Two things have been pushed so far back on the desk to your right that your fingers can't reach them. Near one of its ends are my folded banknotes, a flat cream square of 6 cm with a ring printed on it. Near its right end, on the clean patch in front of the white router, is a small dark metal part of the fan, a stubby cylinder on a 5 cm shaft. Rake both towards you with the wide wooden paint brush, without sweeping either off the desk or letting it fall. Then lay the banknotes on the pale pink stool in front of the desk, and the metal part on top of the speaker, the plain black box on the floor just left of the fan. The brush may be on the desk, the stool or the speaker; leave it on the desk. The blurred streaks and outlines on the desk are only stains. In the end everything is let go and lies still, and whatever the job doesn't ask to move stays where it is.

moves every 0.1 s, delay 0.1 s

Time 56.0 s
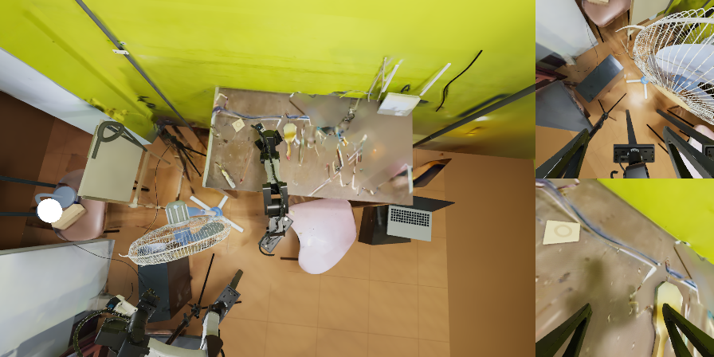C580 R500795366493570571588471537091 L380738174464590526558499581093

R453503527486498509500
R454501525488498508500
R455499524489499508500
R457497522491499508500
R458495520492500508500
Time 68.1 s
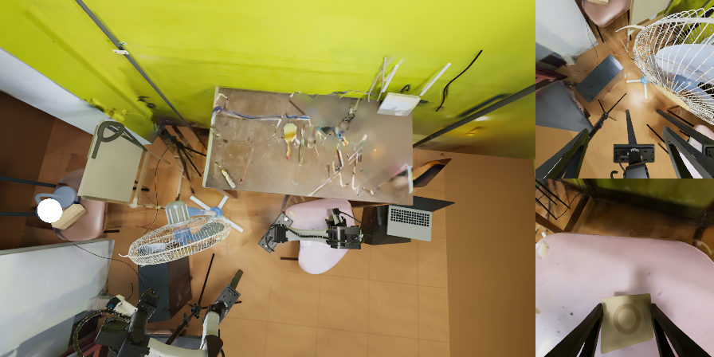C580 R599862253474583549594510532062 L380738174464590526558499581093

R524516519510502491500
R522510519510502492500
R520507519510502493500
R519506519510503493500
R518502519510503494500
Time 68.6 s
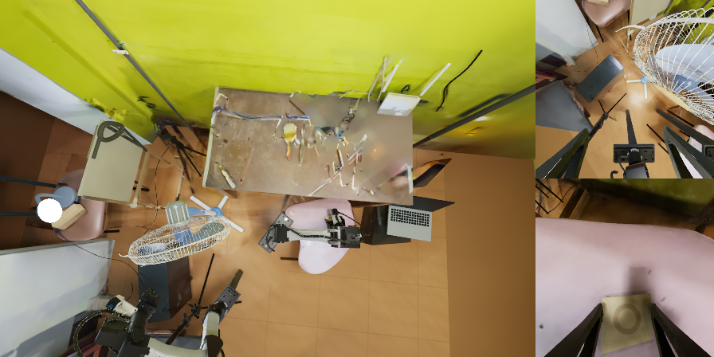C580 R600871253476583550594508532062 L380738174464590526558499581093

R517498519509503494500
R517497518509502494500
R517496518509502494500
R517496518509503494500
R517496518509503494500
R516497517508502494500
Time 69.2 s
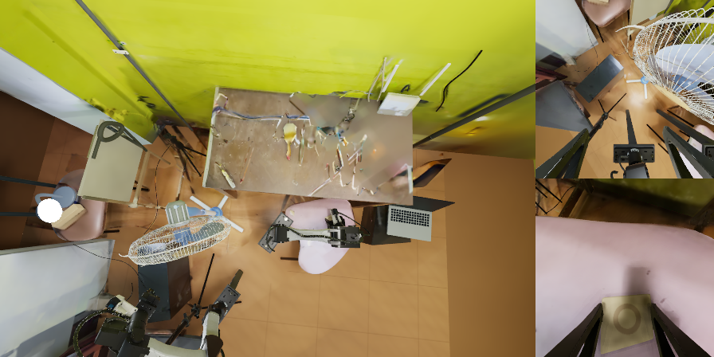C580 R601871254477583551595506532062 L380738174464590526558499581093

R514497515507502495500
R507497511505501498500
R502497506504501500500
R499497502
R497498500
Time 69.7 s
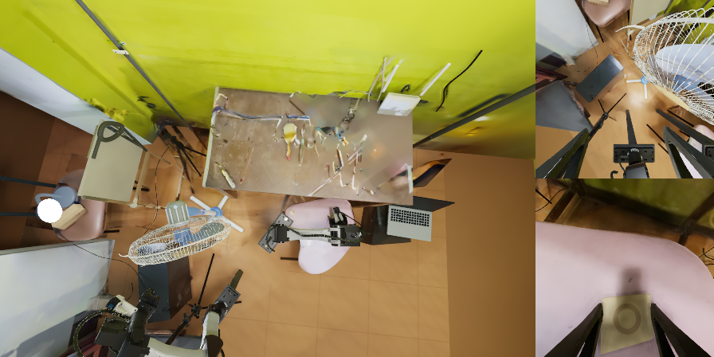C580 R606871258483581557595498531062 L380738174464590526558499581093

R496498498
R496499498
R496499498
R497499498
R497499498
R498499498
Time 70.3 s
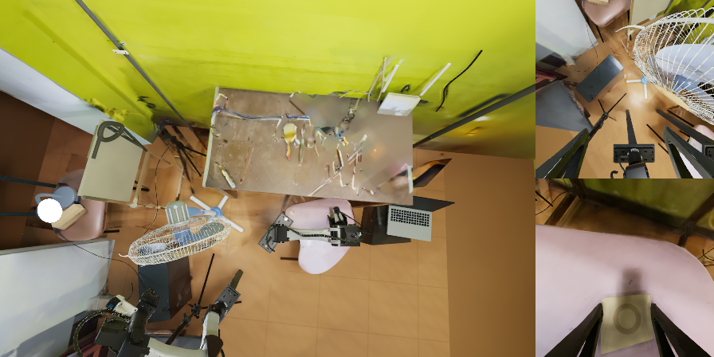C580 R605871258482580557595499531062 L380738174464590526558499581093

hold
hold
hold
hold
R500500499499500500518
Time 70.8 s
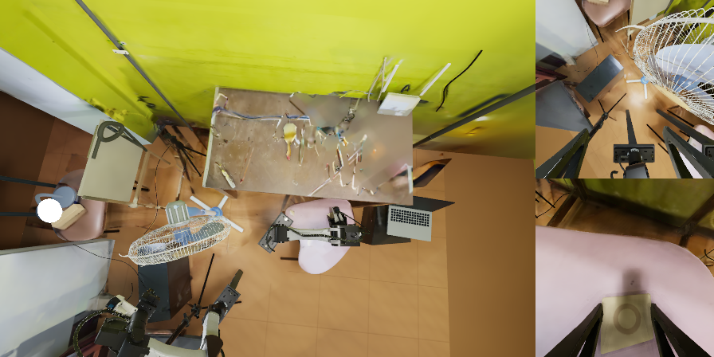C580 R605871258482580558595500531062 L380738174464590526558499581093

R500500499499500500518
R500500499499500500511
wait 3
R500494499
R500489499
R501472499
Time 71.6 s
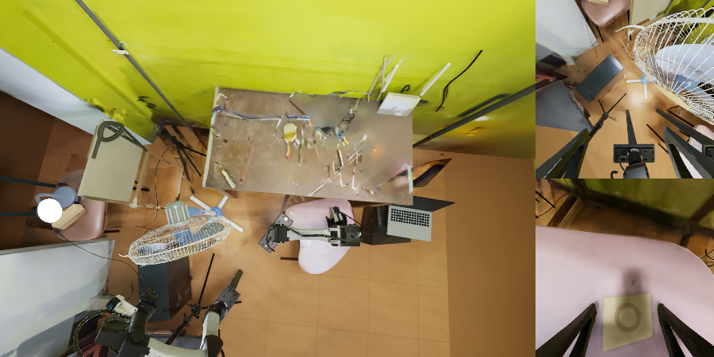C580 R604871258481580557595501531079 L380738174464590526558499581093

R505454499
R511433496497505500500
R514422493494509503500
R512418491490516508500
R507419491486521514500
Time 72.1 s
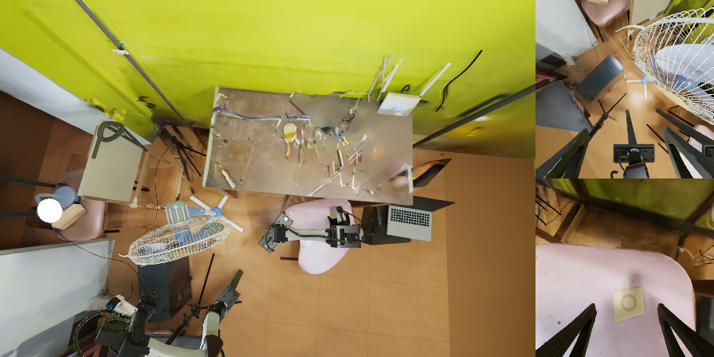C580 R605853257481581556596504527079 L380738174464590526558499581093

R502422497483524517500
R501423502481526518500
R503426513479525516500
R506427522479525513500
R504433530479525511500
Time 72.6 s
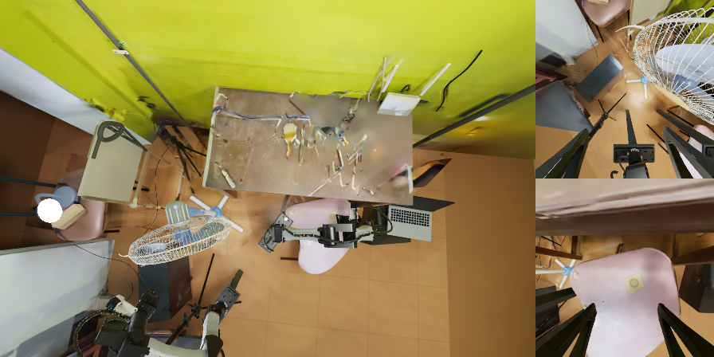C580 R608824258481588543597522497079 L380738174464590526558499581093

R501438533479525509500
R499447537479525507500
R498452541479525505500
R496459547480524502500
R494464550481524500500
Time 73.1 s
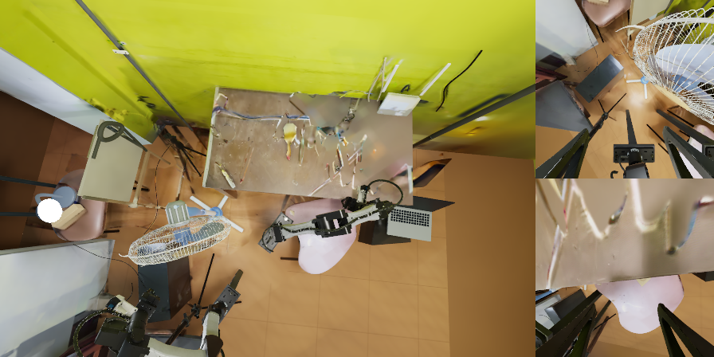C580 R609805274481595525590527466079 L380738174464590526558499581093

R491475554482524499500
R490486556483525498500
R488498559484525497500
R487505560485525496500
R487504558488524493500
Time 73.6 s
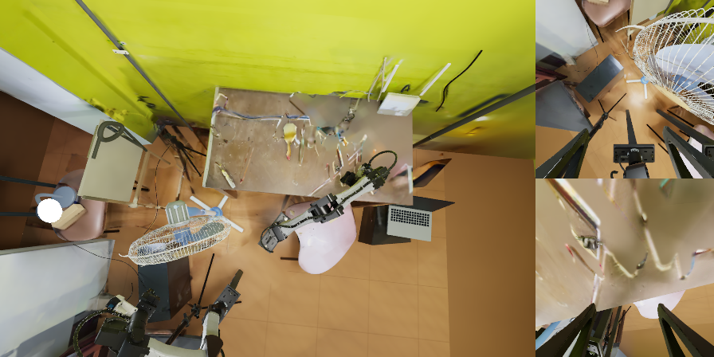C580 R604795299488599509580515442079 L380738174464590526558499581093

R489501556491523490500
R492498543494520490500
R497497534497518490500
R502499517498513493500
R506500508499509494500
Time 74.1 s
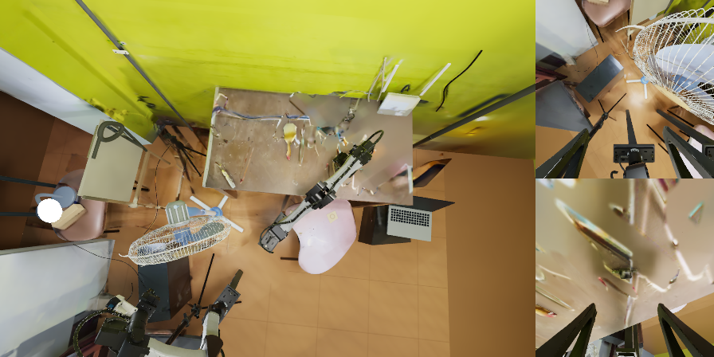C580 R597795318496600501567504426079 L380738174464590526558499581093

R508501504499505495500
R508501505500503495500
R507501506501501496500
R507501506501500496500
R507501507501500496500
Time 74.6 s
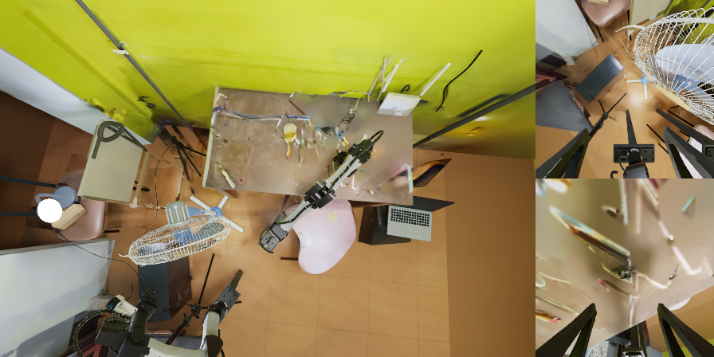C580 R598795318498600499562501422079 L380738174464590526558499581093

R506501507501500497500
R504500506
R501500503
hold
hold
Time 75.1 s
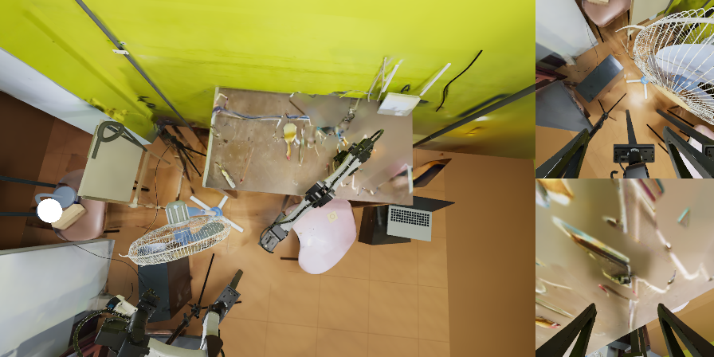C580 R600796320501600500562500422079 L380738174464590526558499581093

hold
R498499499
R498499499
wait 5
R499505500500497500500
R500512501500495500500
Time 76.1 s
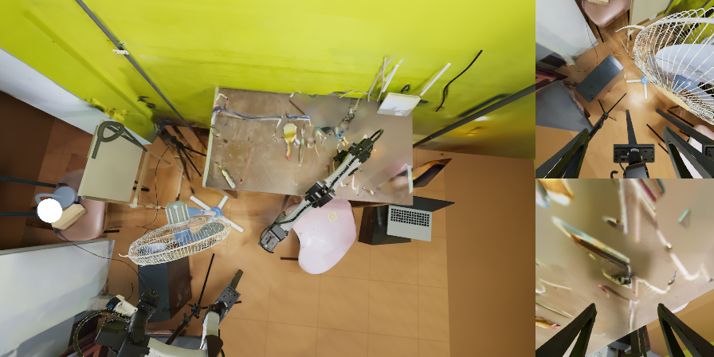C580 R599796320500600500562500422079 L380738174464590526558499581093

R502522503501492499500
R506523508504489497500
R508522510505490496500
R510516513506491494500
R511510514507494494500
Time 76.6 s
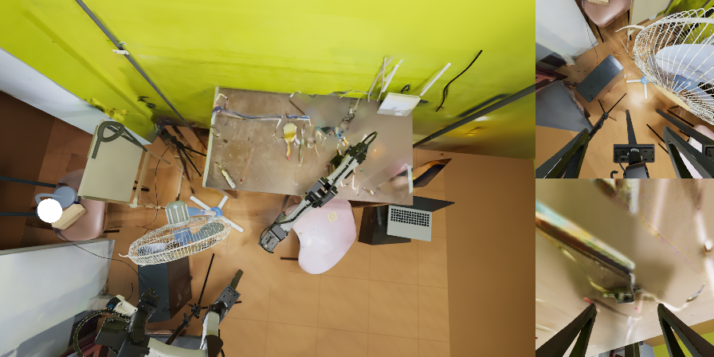C580 R597810318495600495568500427079 L380738174464590526558499581093

R510508512506495494500
R509501510505497495500
R508501509504498496500
R508500508504498496500
R508501508504499496500
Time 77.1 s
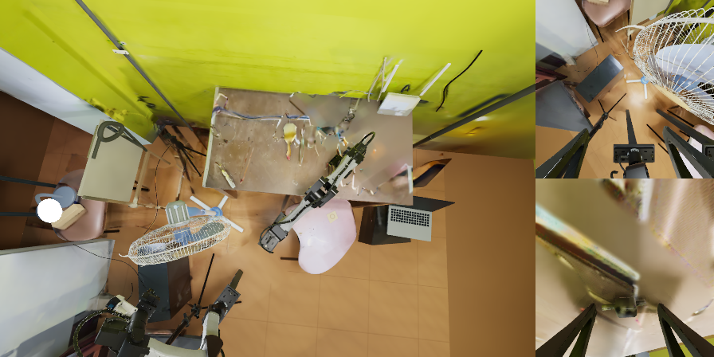C580 R597813319497600497571500429079 L380738174464590526558499581093

R508501508504499496500
R508501508504499497500
R507501507503499497500
R504500504
hold
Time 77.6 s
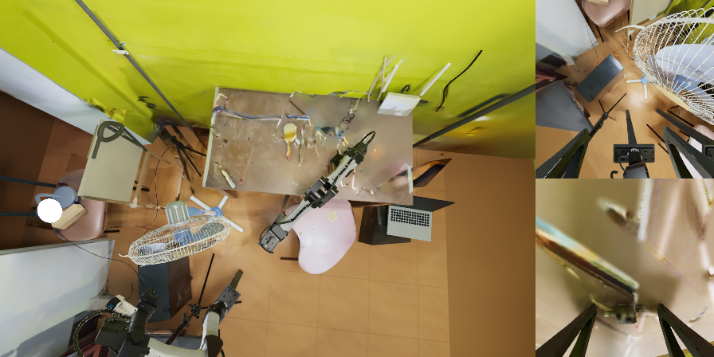C580 R600813321501600501571500430079 L380738174464590526558499581093

R498500498
R498501498
R498501498
R498501498
R498500498
R498501498
R498500498
R498500498
R498501498
R499500499500500500495
R501500500500500500495
R501500500500500500492
R501500500500500500492
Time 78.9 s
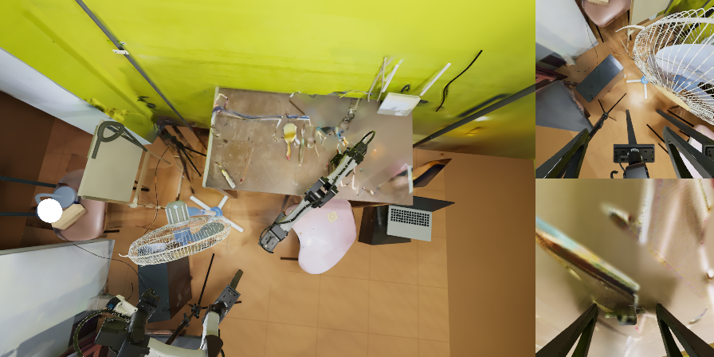C580 R600813321501600501572500430074 L380738174464590526558499581093

R503500501501500499492
R503500502501501499492
R503500502501501499492
R503500502501501499492
R503500502501501499492
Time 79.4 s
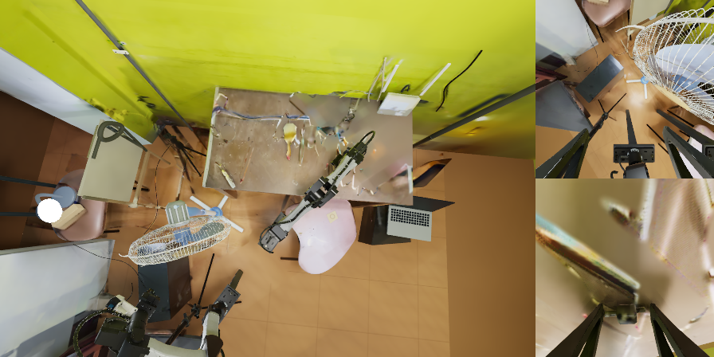C580 R600813321501600501572500431059 L380738174464590526558499581093

R503500502501501499492
R503500502501501499492
R503500502501501499492
R502500501501500499492
R502500501501500499495
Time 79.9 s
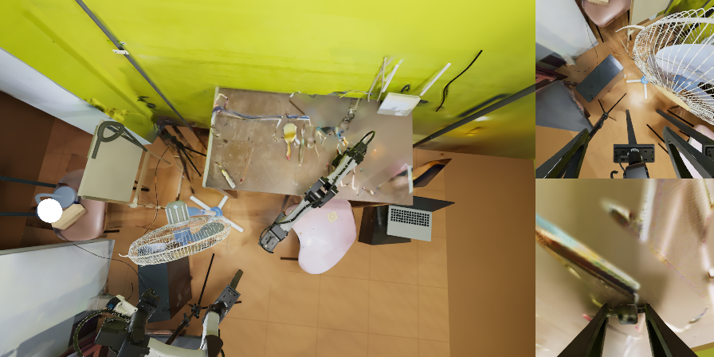C580 R600813321501600501572500431047 L380738174464590526558499581093

R502500501500500499495
R501489499500500500506
R501477498
R502468492
R500464483
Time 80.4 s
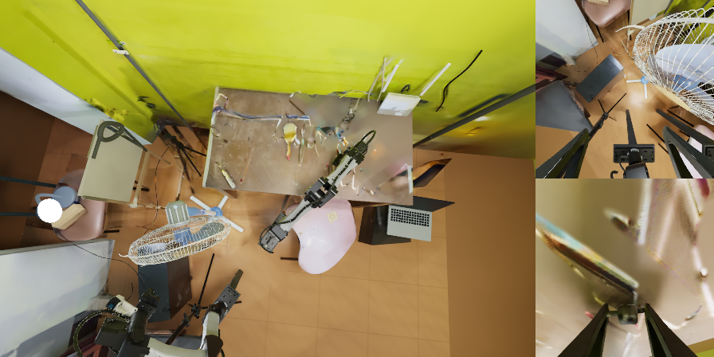C580 R601810322502600502572500431047 L380738174464590526558499581093

R498467467497500503500
R499462456498499503500
R500462438498500502500
R500466426
R499474421500499501500
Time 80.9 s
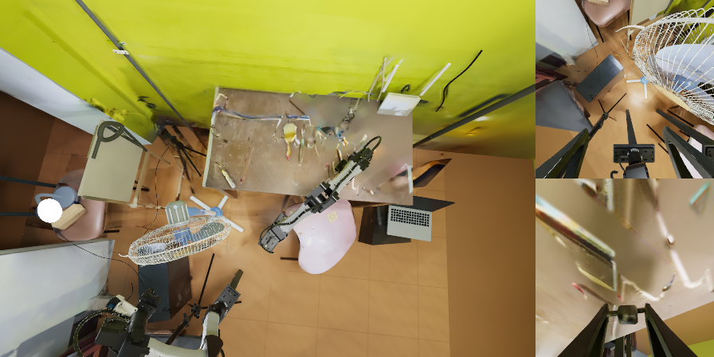C580 R600803308498600498571500429047 L380738174464590526558499581093

R501482423502499499500
R498494426503498498500
R495504428503498497500
R492516434504497496500
R493524439504496495500
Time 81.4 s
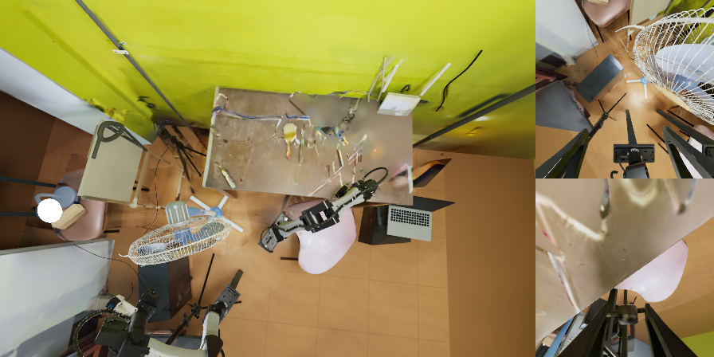C580 R596803274493600497567502426047 L380738174464590526558499581093

R492535447504495494500
R493542452504494493500
R491548459504493493500
R492551464504492492500
R491554469504491491500
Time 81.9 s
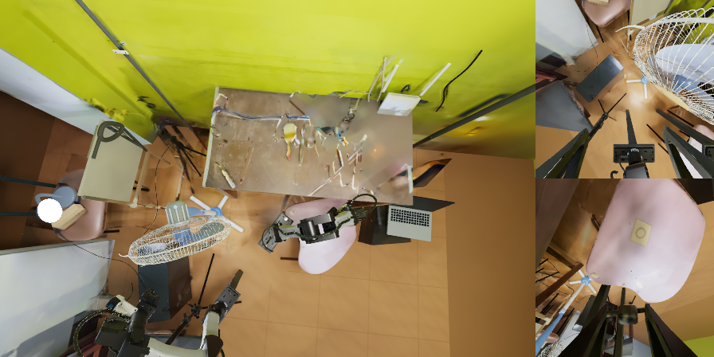C580 R586822250492600498567504426047 L380738174464590526558499581093

R488558471503490491500
R482561472502490493500
R479560473502491493500
R485553478502492492500
R491548482502493491500
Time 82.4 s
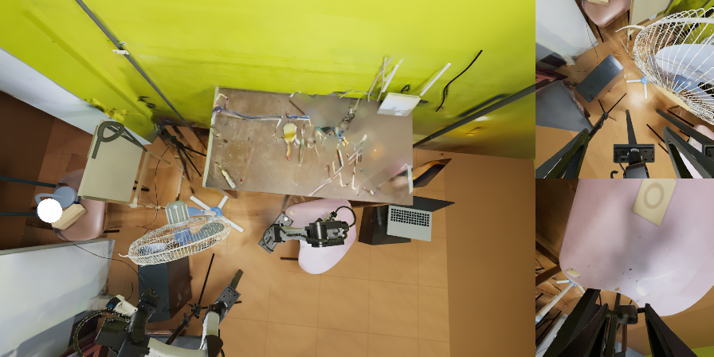C580 R573846238493600499572504431047 L380738174464590526558499581093

R501544489501494492500
R506542494501495493500
R509536498501496494500
R510530500501497495500
R511522500501498495500
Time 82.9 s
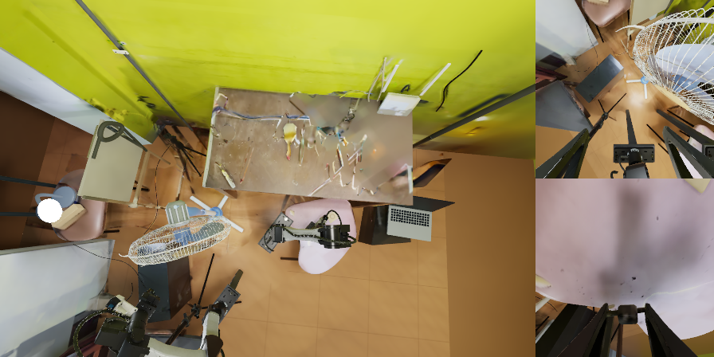C580 R569864234497600499575502434047 L380738174464590526558499581093

R508517500501499496500
R503514499
R500513500
R499509500
R498505500
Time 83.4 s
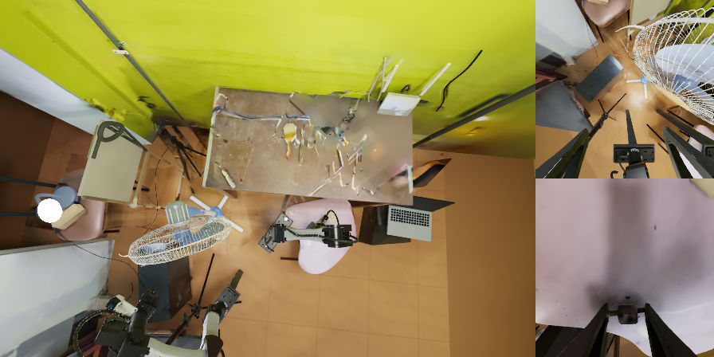C580 R572871234502600500576498435047 L380738174464590526558499581093

R497502499
R496501499
R495501500
R495501500
R495501500
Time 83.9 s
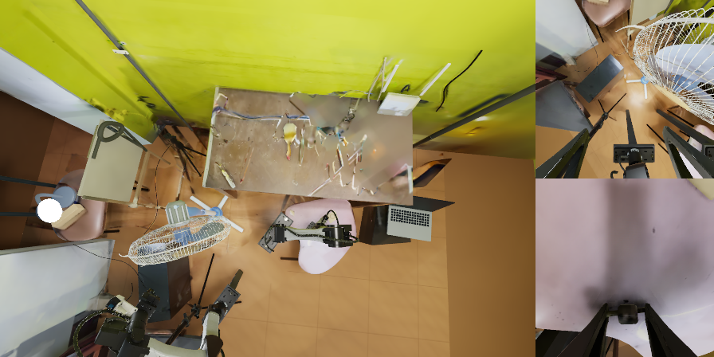C580 R573872234503600500576498435047 L380738174464590526558499581093

R496501500
R496500501
R497500502
R498500502
R499500502
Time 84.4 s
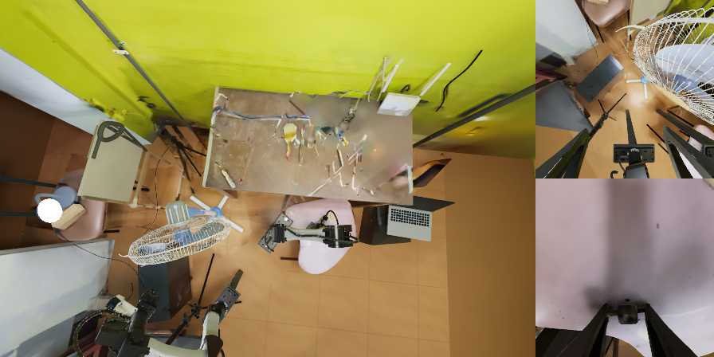C580 R572872233502600500576498435047 L380738174464590526558499581093

hold
hold
hold
hold
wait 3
R500500500500500500531 L509497502501503502485
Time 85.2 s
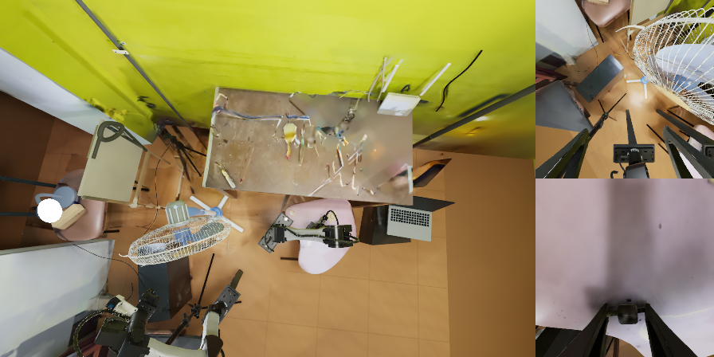C580 R572872234501600500576499435047 L380738174464590526558499581093

R500500500500500500531 L518493505501505504485
R500500500500500500517 L535490508502511506491
L549487512503515508500
L561495513502521506500
L568504514500525504500
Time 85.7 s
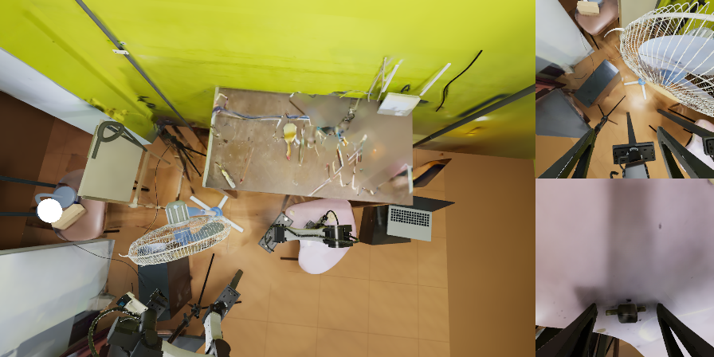C580 R572872234501600500576499435077 L391735177462586534568501573078

L566519513496528499500
L562529512493529496500
L554536509490527493500
L551539508488526493500
L547539504486525493500
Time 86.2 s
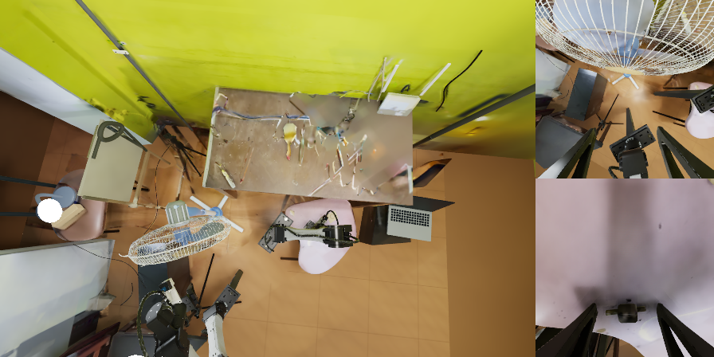C580 R572872234501600500576499435077 L419743184481588543593502537078

L545539502485525494500
L542539498483523495500
L542541497481523496500
L541542494480523498500
L539542492479522499500
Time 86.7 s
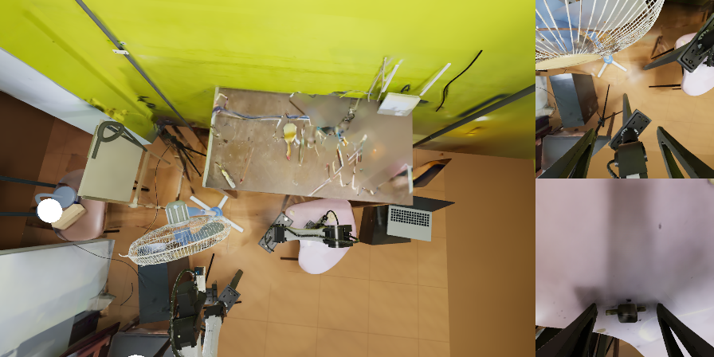C580 R572872234501600500576499435077 L439758186502596527600498498078

L537541490479522501500
L535540489481522503500
L535540487482522506500
L534541485482522507500
L533542484483522510500
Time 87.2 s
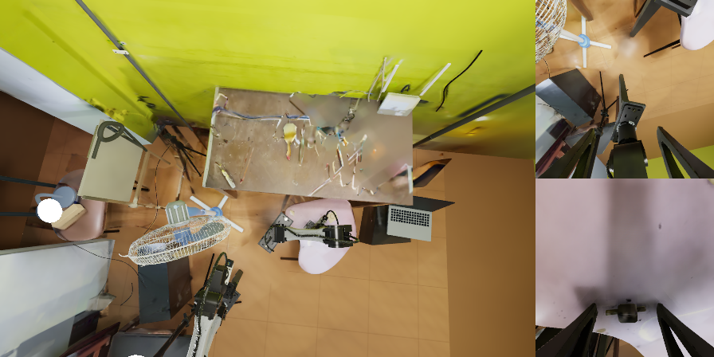C580 R572872234501600500576499435077 L456775182505600497593494463078

L532543484484522511500
R500495500 L534546484487523513500
R500491500 L536548485489523514500
R500480500 L541552489495521513500
R503468499 L544553493499519512500
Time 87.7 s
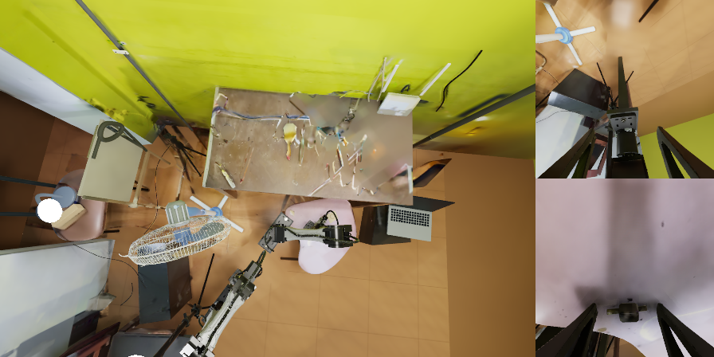C580 R571872234500600500576500435077 L473793175486597479573495432078

R506450501 L548553501504515508500
R506439503500498498500 L551551507507512504500
R500432511500495500500 L558547517511508498500
R494430518500492503500 L562544521513506495500
R483431530500486505500 L563542524514503492500
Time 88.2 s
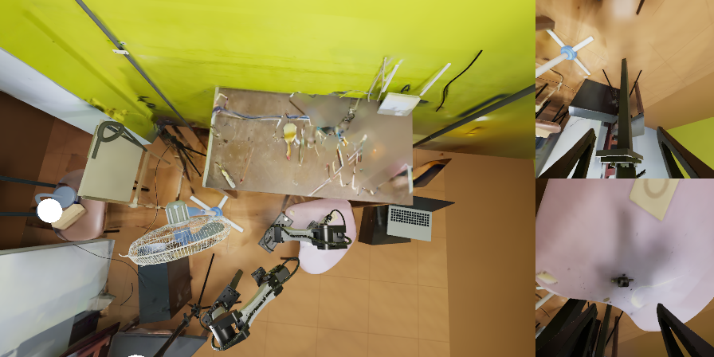C580 R574851235504600500577497437077 L493814174475596486555502417078

R475434535500483507500 L563541525514501491500
R469436539500480507500 L562538528514499490500
R467438539499479506500 L563536531514498488500
R469438541499477504500 L563534534514496487500
R471438542499476502500 L563532536513495486500
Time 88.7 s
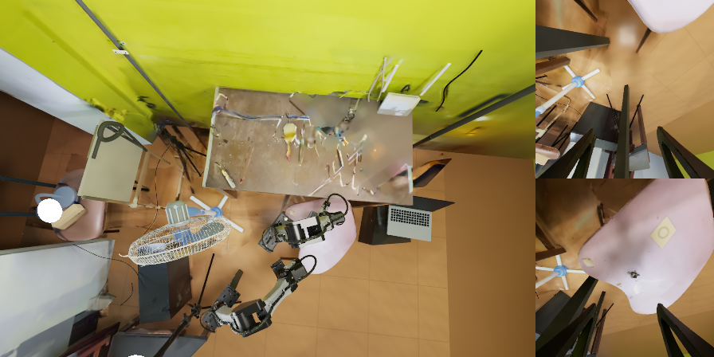C580 R569825251503600502591498459077 L519830184489599502554507416078

R470438541499476501500 L563531539513494485500
R468438539500475500500 L563529541513494485500
R466438536500475498500 L560527545513493484500
R465438534501476497500 L558526548513492483500
R463437532503476496500 L555525553513490482500
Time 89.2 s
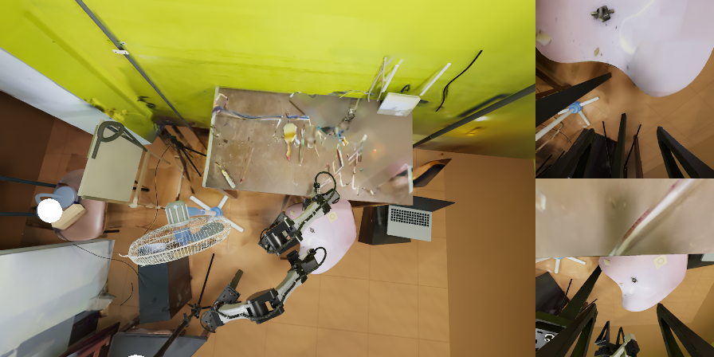C580 R560801270505600505600495494077 L545841199510598516560507420078

R463437530504476495500 L552525558513489482500
R462436527506477494500 L547525563513488481500
R462436526507477493500 L542525565514488481500
R462436522509478493500 L533523559512489483500
R463436519510479492500 L527522553511489485500
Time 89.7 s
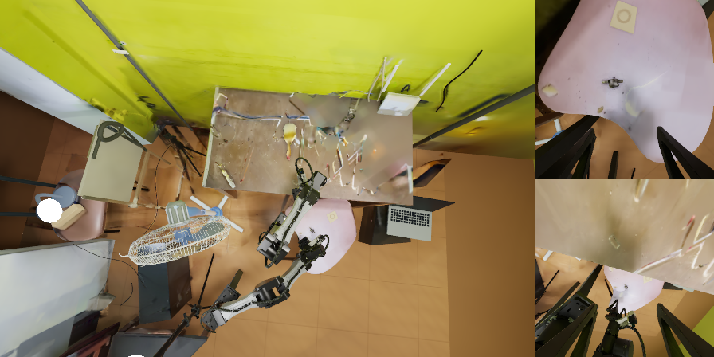C580 R546777285509598516595487527077 L566850219531589533569503428078

R470445512510484493500 L518518542509491488500
R476454508510487494500 L513514534507492490500
R488472502506493496500 L506510521505495494500
R494483500504496497500 L503507514503496496500
R499490500503498497500 L500505508502497498500
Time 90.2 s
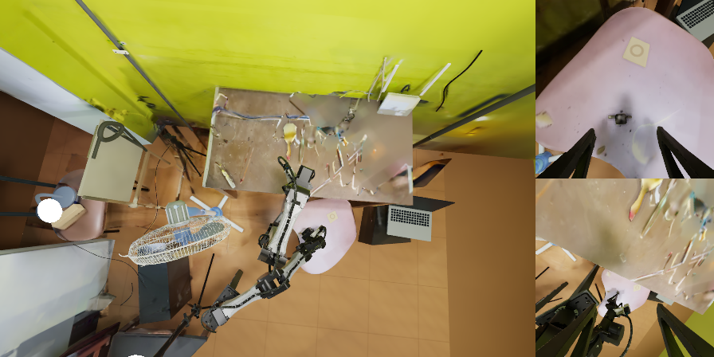C580 R535761290510596526588479542077 L573855232539582542574499433078

R499490501504498497500 L499506507502497499500
R500490503504498497500 L498507506502497499500
R500490503505498497500 L497508506502497500500
R501490503504499497500 L496508504
R501492503504499497500 L497506503
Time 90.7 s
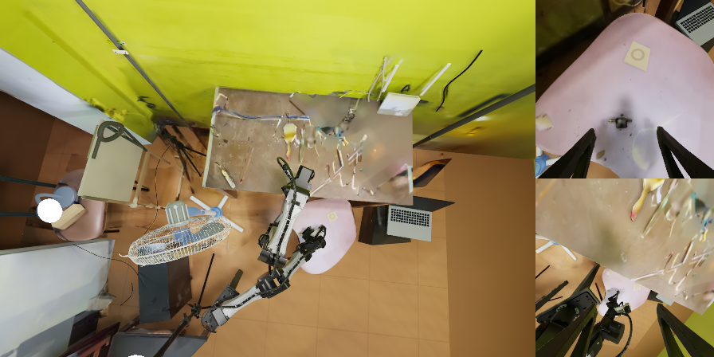C580 R535760289510596527588479543077 L574855233540580544575499434078

R502495503502500498500 L498502503
R502499502 L500499502
R502500502 L500498501
R502500502
R501500502
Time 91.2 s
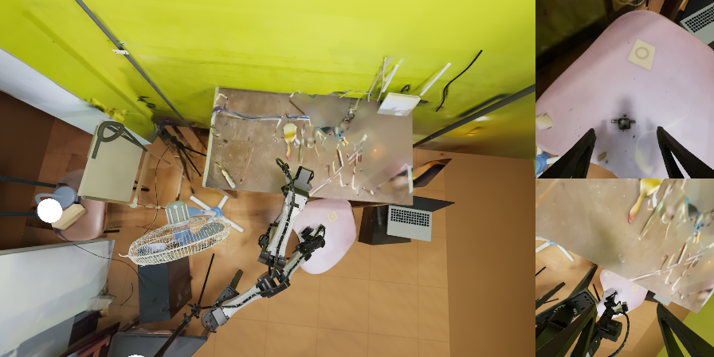C580 R535759289512595529587476543077 L573857234539580545576499436078

hold
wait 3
L500507500498502501500
L499514500497503502500
L499526500496504503500
L496537498494505506500
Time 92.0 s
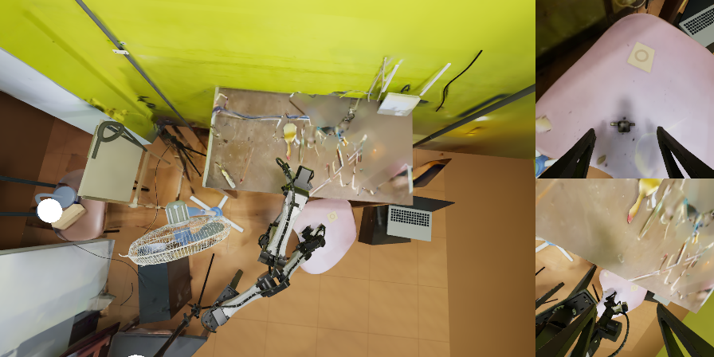C580 R535759290512595529587476543077 L574857235540580546576499436078

L494542495494505507500
L492540492494505507500
L492532491495504505500
L495523493496504504500
L498514495497503502500
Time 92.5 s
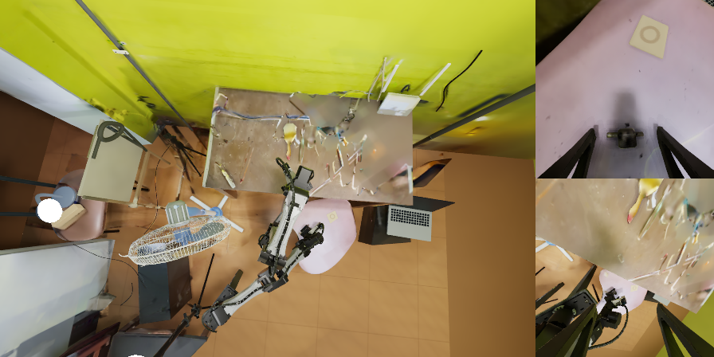C580 R535759290512595529587476543077 L573869235538583542575499434078

L499507497498503502500
L498505496498503502500
L497506496498503502500
L497506496498503502500
L497506496498503502500
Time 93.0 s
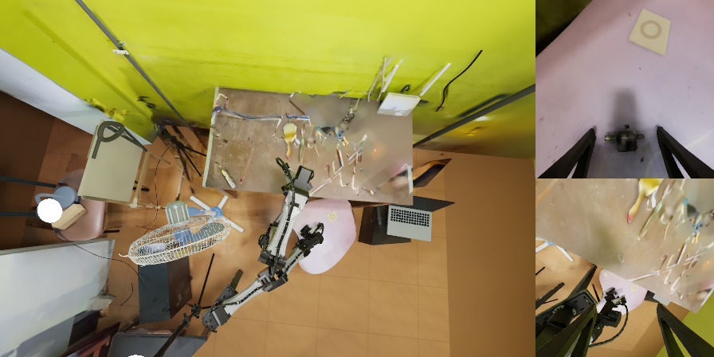C580 R535759290512595529587476543077 L573871235538583541575499434078

L497506497498502502500
L498505497
L498505497
L497505498
L497505498
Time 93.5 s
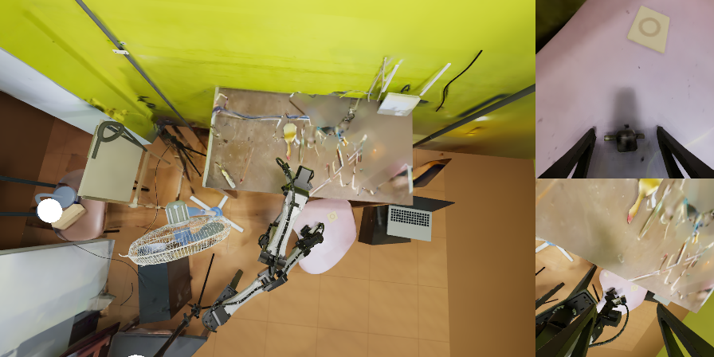C580 R535759290512595529587476543077 L573871235538584540574499433078

L497504498
L497504498
L497504498
L497504498
L498504498
L498504498
L498504498
L499502499500500501495
L500500500500500500495
L500500500500500500492
L500500499500500500492
L500500499500500500492
